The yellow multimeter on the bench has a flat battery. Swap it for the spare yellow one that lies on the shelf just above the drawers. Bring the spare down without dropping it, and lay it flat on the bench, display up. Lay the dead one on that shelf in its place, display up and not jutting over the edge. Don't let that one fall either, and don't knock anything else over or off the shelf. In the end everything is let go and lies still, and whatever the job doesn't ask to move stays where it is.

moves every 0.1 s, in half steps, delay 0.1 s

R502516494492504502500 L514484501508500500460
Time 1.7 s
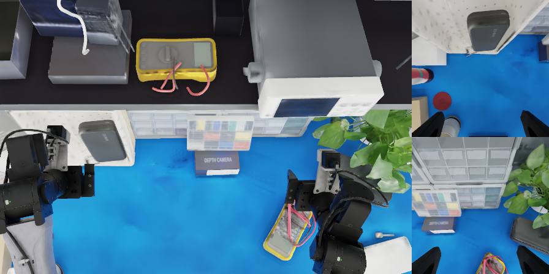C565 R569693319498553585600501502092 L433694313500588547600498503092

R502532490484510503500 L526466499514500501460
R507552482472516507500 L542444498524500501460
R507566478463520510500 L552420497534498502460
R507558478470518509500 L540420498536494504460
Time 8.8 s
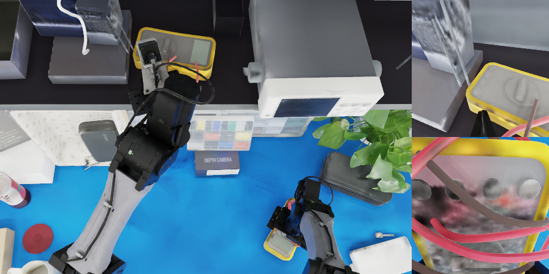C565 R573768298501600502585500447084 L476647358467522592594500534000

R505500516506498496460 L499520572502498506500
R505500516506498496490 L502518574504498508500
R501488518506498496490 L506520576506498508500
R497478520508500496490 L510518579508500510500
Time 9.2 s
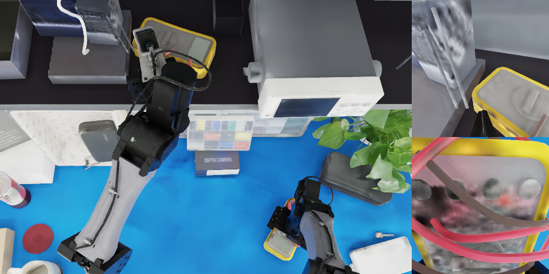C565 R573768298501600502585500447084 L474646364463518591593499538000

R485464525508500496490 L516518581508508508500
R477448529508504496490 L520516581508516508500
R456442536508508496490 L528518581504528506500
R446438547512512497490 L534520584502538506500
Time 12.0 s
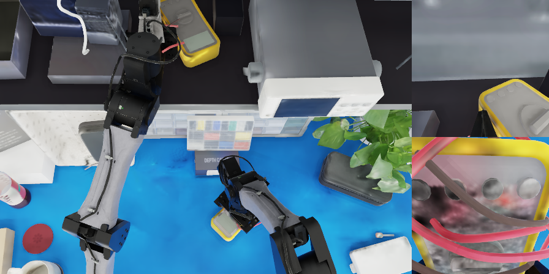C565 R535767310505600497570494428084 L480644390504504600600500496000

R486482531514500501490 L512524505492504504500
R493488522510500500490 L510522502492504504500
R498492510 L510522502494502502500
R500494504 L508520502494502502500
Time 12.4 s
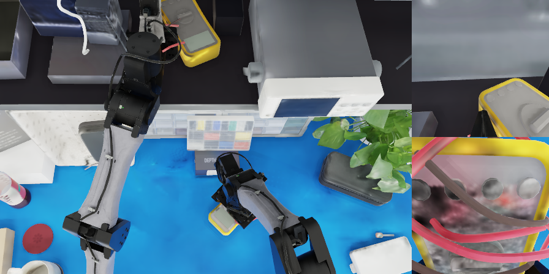C565 R534766314505600502570498428084 L481645390505504600600500495000

R500496504 L508520502494502502500
R500496502 L506516500494500502500
R500496502 L504516500
L504516500
L504516500
L504516500
L504516500
R500500500 L503510484492496502500
L499504470490492502500
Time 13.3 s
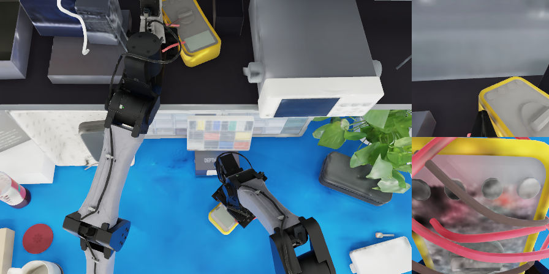C565 R534766314505600503570498428084 L481645390505505600600500495000

R500506500 L495500440488488501500
R500510500 L490484413490484500500
R500512500 L486472413494484500500
R500514498 L473466403496482498500
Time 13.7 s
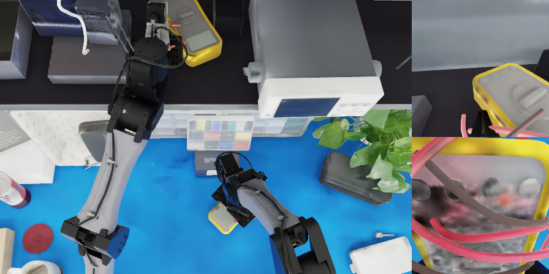C565 R533766315505600504570499428084 L484649385505512599600503494000

R502518494 L457464398498480496500
R502522492 L449460389498480494500
R504524490 L439456385500480494500
R505524488 L430452384502480492500
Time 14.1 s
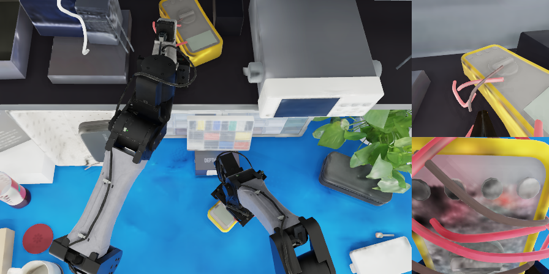C565 R533765316504600506570501428084 L488651373508520598599505491000

R507526484494500498490 L424450380504480492500
R507526482492500498490 L424446378504480492500
R507526480492500498490 L424444378504482490500
R507526480492498498490 L422440378506484490500
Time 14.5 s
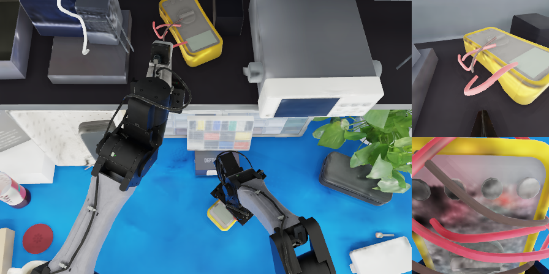C565 R532765317503600507570503428084 L486654359510527596599506488000

R509526480492500496490 L425434404513482489500
R507522482492500498514 L427432404513484487500
R505516486494500498510 L429434400513488487500
R502510492496498498509 L429438386511490486500
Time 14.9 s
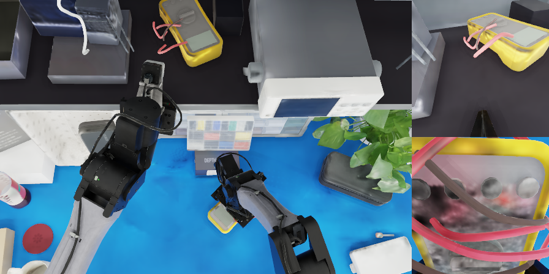C565 R533767315504600505570501428087 L482655347510534594599507486000

R504510490 L435434405513490485500
R504510490 L439440403511492485500
R502508492 L439450403509494486500
R502506494 L439458395507496486500
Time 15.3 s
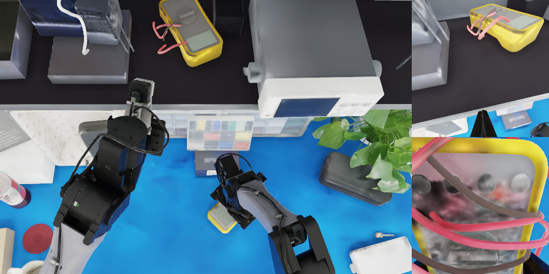C565 R533768315505600505570500428091 L478655336513539591598507483000

R500488496 L443470393507500486540
R500472498 L449484397507502488540
R500464498 L456490412509502488540
R500444498 L465500430508502490540
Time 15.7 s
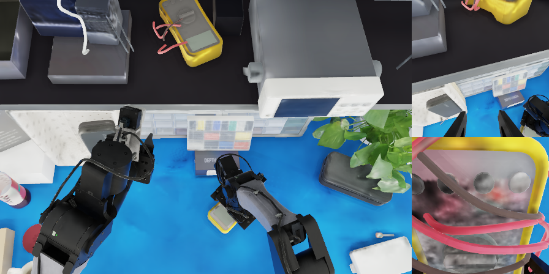C565 R533768314505600504570499428091 L475661323519547586597505476043

R500426498 L475508443510502490540
R500414498502498500500 L480516449510504492525
R500426498 L478488461516500491510
R502422494508494498500 L480480467521500489500
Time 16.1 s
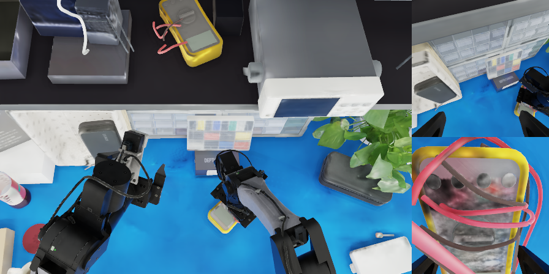C565 R533763315505600503570498428091 L475674315525556579595503468090

R504418492510490494500 L482486467523500489500
R504406494514488495500 L486504463520504491500
R502418498512490497500 L485478477525500489500
R506418494514488493500 L487474483527500487500
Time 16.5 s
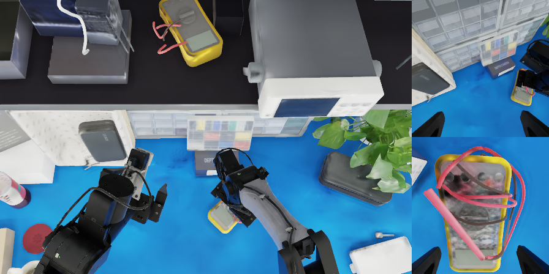C565 R534754314507599507572500431091 L476686309529563572592502461091

R510418490517484489500 L491480486527502487500
R510406490523478489500 L491502478523504489500
R508416496520484493500 L491478486527502489500
R510414496522482491500 L496478490527502487500
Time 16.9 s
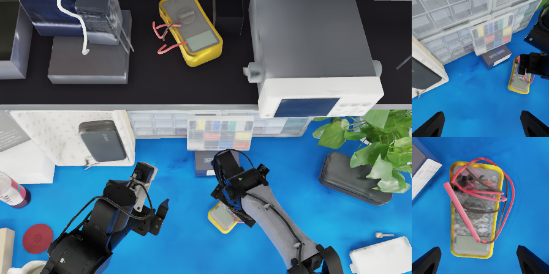C565 R534746313511598514577501436091 L477697304533567566589500455091

R512412495523480487500 L502484494529502487500
R512402491527478487500 L504504490525504489500
R512416495522484491500 L500480498529500487500
R514414495522484491500 L508474506531498485500
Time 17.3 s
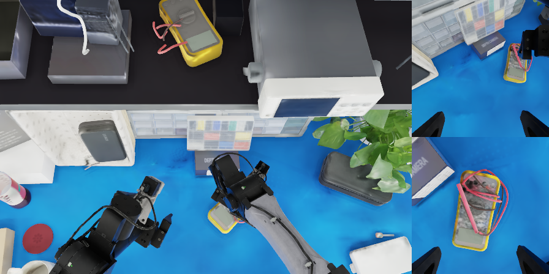C565 R535737312514596524583502444091 L479707299537571560586499448091

R514414495523482487500 L520478509533500484500
R512402493527478487500 L528498507531500483500
R512416495522482491500 L513476517533494484500
R516414493524484491500 L517470525535490480500
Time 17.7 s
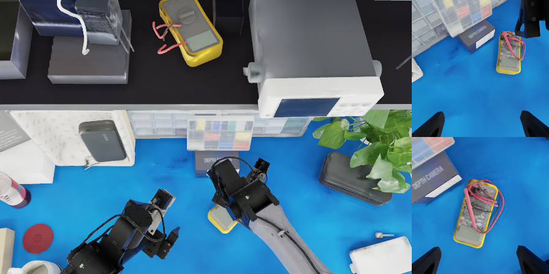C565 R535730311517593532587502451091 L484716295542573555580499440091

R516414491525482489500 L525470531537488476500
R514404491529478487500 L533488528535490476500
R514414493524484491500 L518470535535484476500
R514414495524484491500 L522464539535482474500
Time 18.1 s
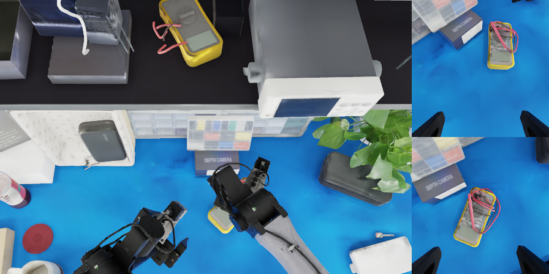C565 R536720310518588544592501461091 L490728291546573550574499433091

R512412495526482491500 L532466542535482472500
R510402492528478491500 L540484536533486474500
R510414494526484495500 L528470541533482474500
R508410496528484497500 L532468546533482472500
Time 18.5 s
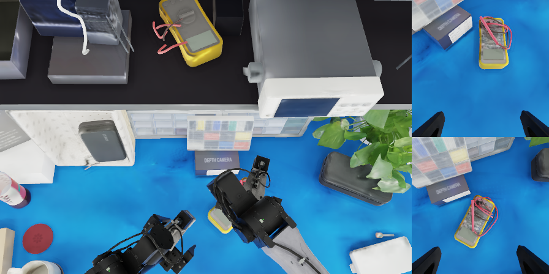C565 R536712310517584552595500469091 L495734289550572549570499429091

R504408496528482497500 L540472548534482470500
R500396498532478498500 L548488542531486471500
R498382498536476500500 L550490544532484467500
R496378498538474502500 L552490549534484466500
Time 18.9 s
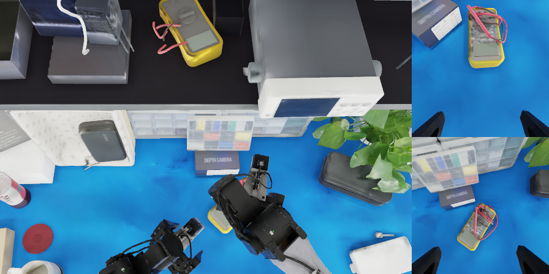C565 R535701309513577562598500480091 L501746287552572547566501425091

R496388500536476502500 L548478552534482464500
R496386500538476502500 L547468556536480460500
R492378502540474504500 L547464560536478456500
R490382504540476508500 L543460560534478456500
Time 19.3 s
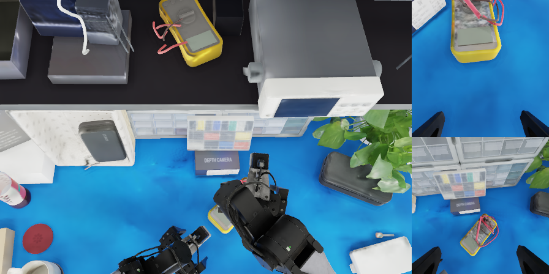C565 R533690309506569572600499493091 L505760286553572545563502422091

R488374505542476510500 L541452560534476456500
R486370503544474510500 L545440562536476454500
R486374503542476510500 L541434562534476456500
R484370505543476512500 L533424562532476459500
